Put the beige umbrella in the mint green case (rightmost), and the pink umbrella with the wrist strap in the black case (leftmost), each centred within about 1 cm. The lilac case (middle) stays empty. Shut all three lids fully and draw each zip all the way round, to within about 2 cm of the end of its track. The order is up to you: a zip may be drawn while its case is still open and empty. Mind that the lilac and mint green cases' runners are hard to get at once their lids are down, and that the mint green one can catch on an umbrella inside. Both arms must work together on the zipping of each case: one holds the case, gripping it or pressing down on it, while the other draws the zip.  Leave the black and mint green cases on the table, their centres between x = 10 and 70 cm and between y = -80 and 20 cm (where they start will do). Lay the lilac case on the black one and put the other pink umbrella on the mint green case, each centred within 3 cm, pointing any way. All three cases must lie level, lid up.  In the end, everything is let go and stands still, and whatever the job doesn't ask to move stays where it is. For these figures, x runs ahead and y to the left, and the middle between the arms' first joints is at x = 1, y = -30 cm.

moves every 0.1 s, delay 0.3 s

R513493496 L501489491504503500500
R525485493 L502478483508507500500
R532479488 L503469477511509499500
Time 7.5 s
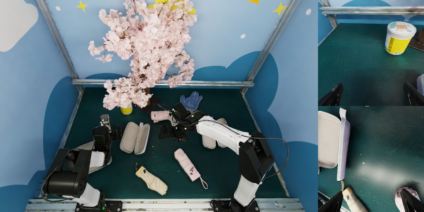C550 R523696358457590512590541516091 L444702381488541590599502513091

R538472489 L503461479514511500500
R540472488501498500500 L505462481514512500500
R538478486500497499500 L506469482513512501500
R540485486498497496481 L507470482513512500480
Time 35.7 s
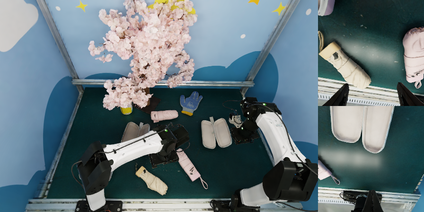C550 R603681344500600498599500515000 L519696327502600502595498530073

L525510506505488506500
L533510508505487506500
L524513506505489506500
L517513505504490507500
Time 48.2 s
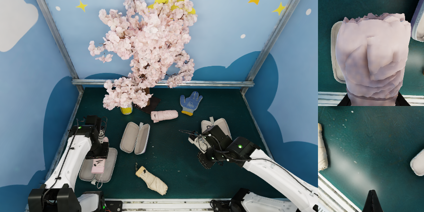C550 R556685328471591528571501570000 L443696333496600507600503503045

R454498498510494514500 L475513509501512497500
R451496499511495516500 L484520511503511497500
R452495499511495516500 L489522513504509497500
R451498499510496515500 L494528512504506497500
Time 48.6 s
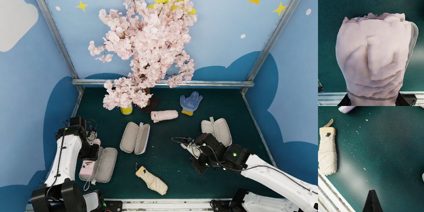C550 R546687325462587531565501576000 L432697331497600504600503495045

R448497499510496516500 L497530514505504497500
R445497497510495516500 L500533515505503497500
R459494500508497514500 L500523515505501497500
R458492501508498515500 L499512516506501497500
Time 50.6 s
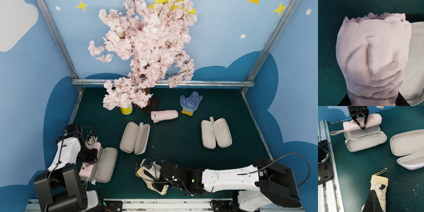C550 R496695313423555533540501592000 L428711334501600508599500487045

R479485497504498509500
R482484498504498509500
R484483499504499508500
R486483500503499508500
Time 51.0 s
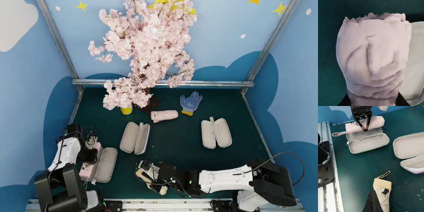C550 R494696313422553533539500592000 L429711334501600508599500487045

R487485500503499507500
R488486499503499506500
R488487499503499506500
R490488499502499506500
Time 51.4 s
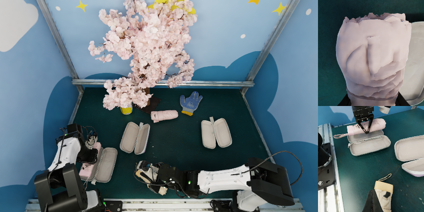C550 R492696312421551533538500592000 L429711334501600508599500487045

R493491500501500504500
R497495501
R499498500
hold
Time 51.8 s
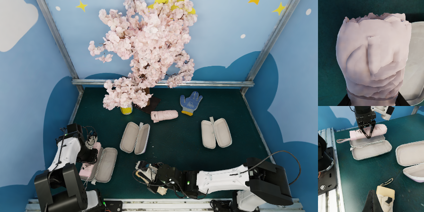C550 R490693312418548533537500593000 L429711334501600508599500487045

R501502500
R501502500
R501502500
R501502500
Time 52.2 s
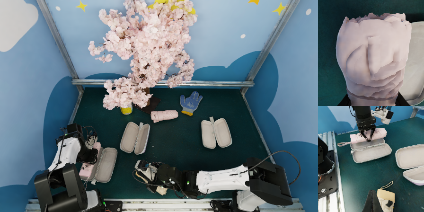C550 R489692312418546533537500593000 L428711334501600508599500487045

R501502500
R501502500
R501502500
R501502500
R501502500
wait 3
L500505500
L500510500
L500512500
L499508503
L498506505
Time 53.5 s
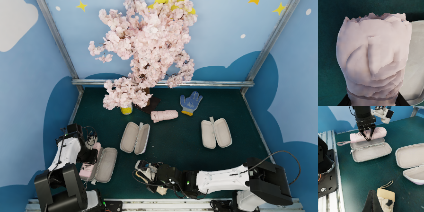C550 R489692312418546533537500593000 L429712334501600507599500487045

L498506506
L498508505
L498508504
L498507504
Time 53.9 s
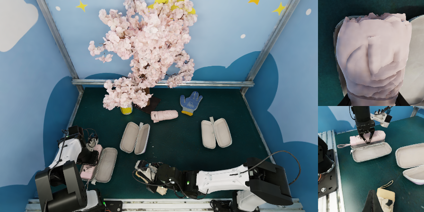C550 R489692312418547533537500593000 L429715333501600506599499487045

L498504505
L499502505
L498500504
L499500503
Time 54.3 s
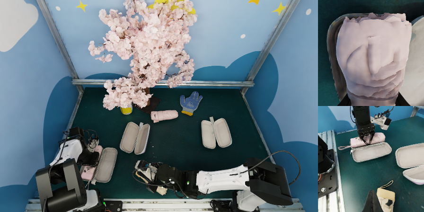C550 R489692312418547533537500593000 L429718333501600506599499487045

L499500502
L499500502
L499499502
L499499502
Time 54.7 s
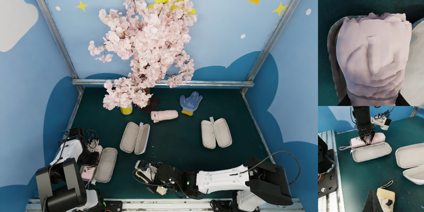C550 R489692312418547533537500593000 L429719333501600507599500487045

hold
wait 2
L500499501500500500514
L500499501500500500514
L500499501500500500509
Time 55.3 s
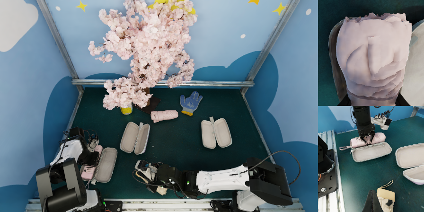C550 R489692312418547533537500593000 L429719334501600507599500487045

hold
hold
hold
hold
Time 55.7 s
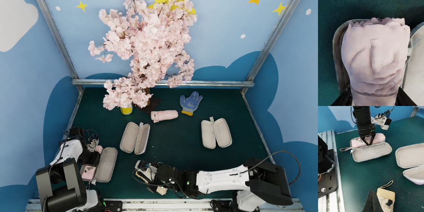C550 R489692312418547533537500593000 L428719334500600508599501487058

hold
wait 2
L501484499
L501468499
L500461495502501494494
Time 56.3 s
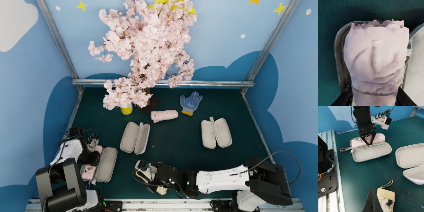C550 R489692312418547533537500593000 L428718334500600508599501487058

L500463489503501489494
L500472476502501482489
L503477469501503477492
L505479469503505475488
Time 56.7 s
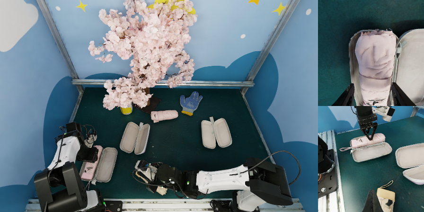C550 R489692312418547533537500593000 L427709336501599511599500487054

L508480471506507474492
L510482474507508474489
L511484475507509473492
L513487483506508479495
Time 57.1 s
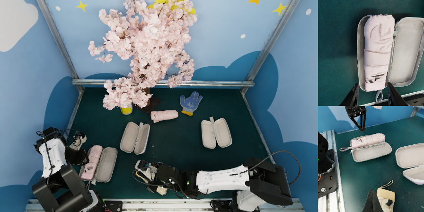C550 R489692312418547533537500593000 L423702329519597514598482491040

L514491491505507486500
L516493496504506491500
L512495498502504494500
L509496498501502495500
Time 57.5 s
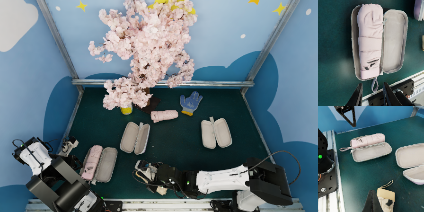C550 R489692312418547533537500593000 L422698322538591518592464487031

L508497498501501495500
L506498498501500496500
L504499499
L502500499
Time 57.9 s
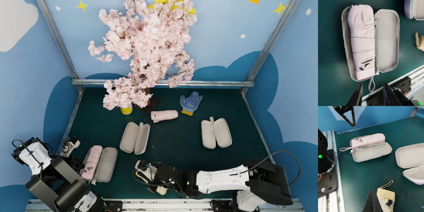C550 R489692312418547533537500593000 L424697322542589518590461483031

hold
hold
hold
hold
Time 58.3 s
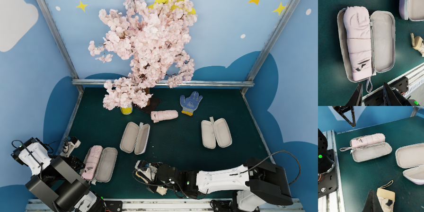C550 R489692312418547533537500593000 L425696322545587519589458482031

L514506503500499505500
L527511507500498511500
L531512509501498514500
L528511513502496518500
L523514516502492519500
L519516515501491518500
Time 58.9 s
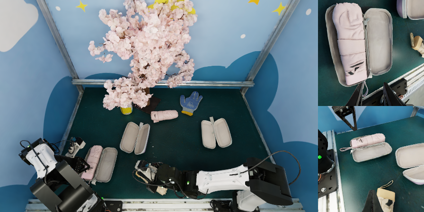C550 R489692312418547533537500593000 L432698322543589518590461480031

L519515517502489519500
L519515520503487521500
L515513520504487520500
L511514521506485519500
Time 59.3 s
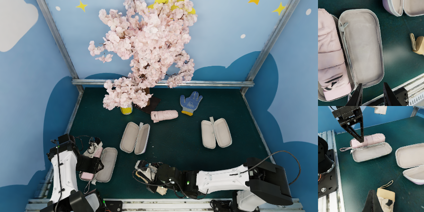C550 R489692312418547533537500593000 L445702323531594517594474476031

L506515524508483519500
L504512522508486516500
L499513521509487511500
L494512521509488507500
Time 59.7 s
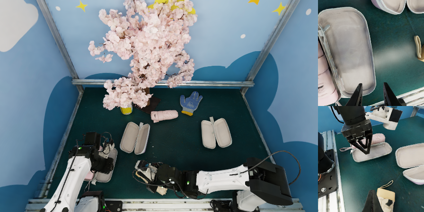C550 R489692312418547533537500593000 L454707324515598514597488477031

L496513518509491505500
L497509517508495504500
L498506517509496503500
L497505516509497503500
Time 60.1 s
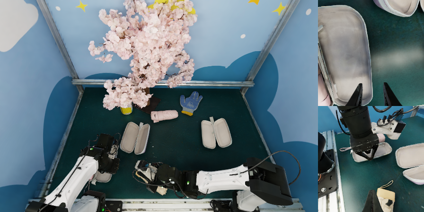C550 R489692312418547533537500593000 L457713325506599515599497484031

L497507515508497503500
L497508513507498504500
L497507514507498504500
L497506514508498503500
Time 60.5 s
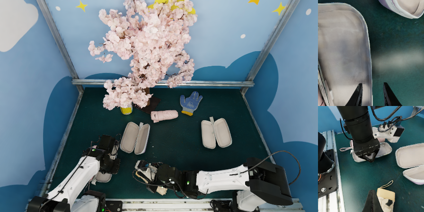C550 R489692312418547533537500593000 L457716326505599516599497486031

L497503514508498503500
L497501513508498503500
L497499513507498503500
L497499513507498503500
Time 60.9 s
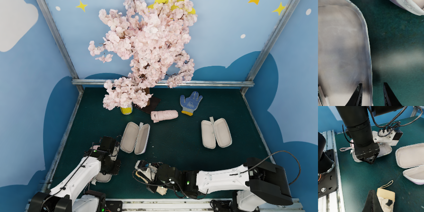C550 R489692312418547533537500593000 L457719326505599516599498486030

L496499512506498503500
L497498512506498503500
L497498510506498503500
L498499507504499502500
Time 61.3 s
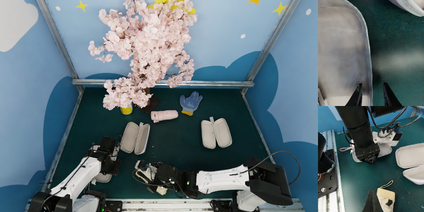C550 R489692312418547533537500593000 L457719327505598517599498486030

L498499504
L499499502
hold
hold
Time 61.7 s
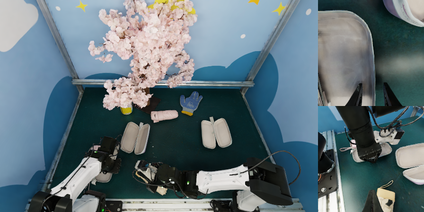C550 R489692312418547533537500593000 L456719329502598521599501487030

L500499499500500500495
L500500499500500500495
L500500499500500500494
L500500499499500500494
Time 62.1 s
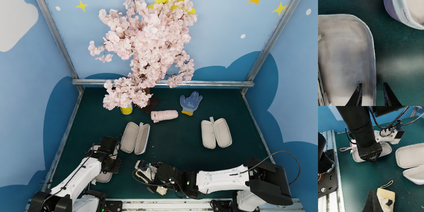C550 R489692312418547533537500593000 L456719330502597522599501487028

L500500499499500500494
L500500499499500500494
L500500499499500500494
L500500499500500500494
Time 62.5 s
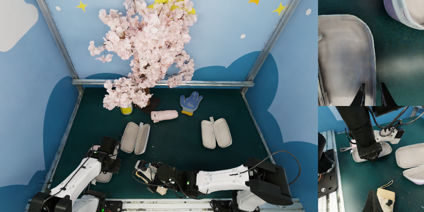C550 R489692312418547533537500593000 L456719330502597523599501487021

L501500499499500500494
L500500499499500500495
L500500500500500500495
L500500500500500500495
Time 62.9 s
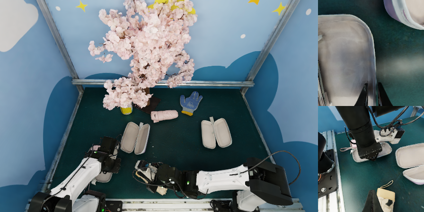C550 R489692312418547533537500593000 L456719330502597523599501487012

L500500500500500500495
L500500501500500500495
L500500501500500500495
L500500500500500500507
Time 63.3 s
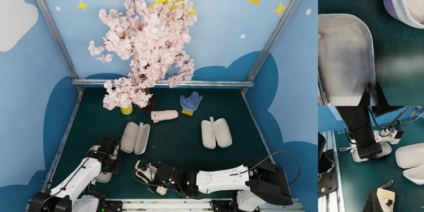C550 R489692312418547533537500593000 L456719329502597522599501487007

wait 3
L501495500499500493500
L501490500498500485500
L500486500497500479500
L502485498497502476500
